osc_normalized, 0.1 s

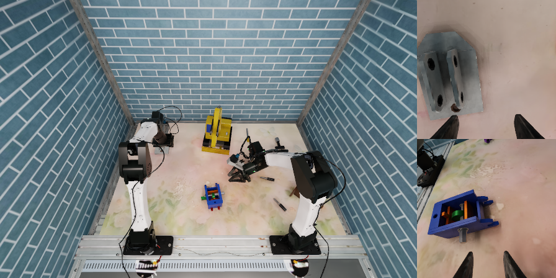R 287 -56 75, -17 83 -53, 96 1 -29, 35. L 497 295 65, 25 -12 -96, -7 -99 11, 63. Camera -130 62 874, 64 -1 -77, 0 -100 1

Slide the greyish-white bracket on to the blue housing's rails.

[0.002, -0.006, 0.000, 0.002, 0.000, -0.005, 0.23, 0.022, 0.014, 0.002, 0.005, -0.006, 0.011, -0.38]
